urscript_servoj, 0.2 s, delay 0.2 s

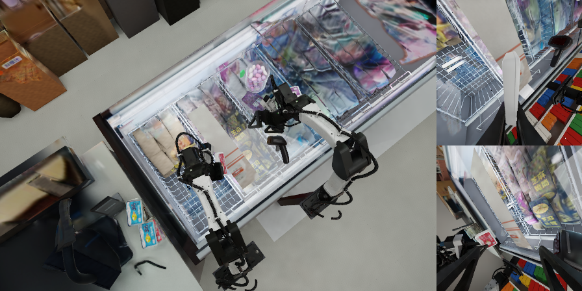R joints -6 106 79 -51 -39 32, 387 -164 531, 21 61 -77, -49 -61 -62, 93. L joints -12 113 87 -63 30 16, 347 69 512, -9 -50 -86, -45 -75 48, 15. Camera 229 166 1620, 18 -14 -97, -60 -80 0
servoj([-0.1049, 1.8572, 1.3741, -0.8981, -0.6736, 0.5598]) # right
rq_move(2) # right
servoj([-0.2119, 1.9671, 1.5193, -1.1049, 0.5280, 0.2752]) # left
rq_move(215) # left

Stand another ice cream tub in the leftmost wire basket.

servoj([-0.3000, 1.9159, 1.5757, -1.0420, -0.3323, 1.0274]) # right
rq_move(1) # right
servoj([-0.1167, 2.1110, 1.5260, -1.0799, 0.1503, 1.0974]) # left
rq_move(222) # left
